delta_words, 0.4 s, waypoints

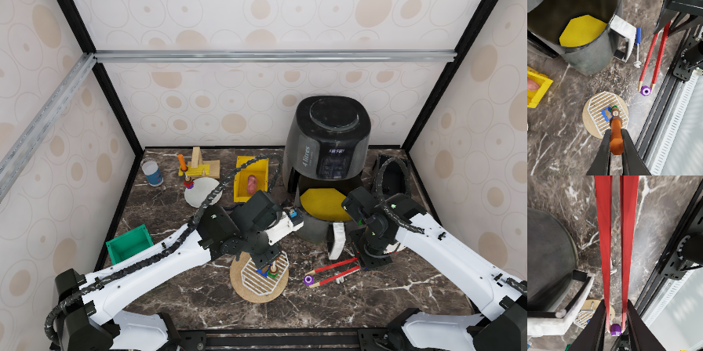R 262 726 299, 2 100 1, 27 1 -96, 25. L 33 659 303, 46 86 24, 46 0 -89, 15. Camera 884, 0 78 63, 100 -1 0

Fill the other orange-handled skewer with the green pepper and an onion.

R near 1 tipaway 0 close 11 L down 8 away 2 tipaway 0 close 15
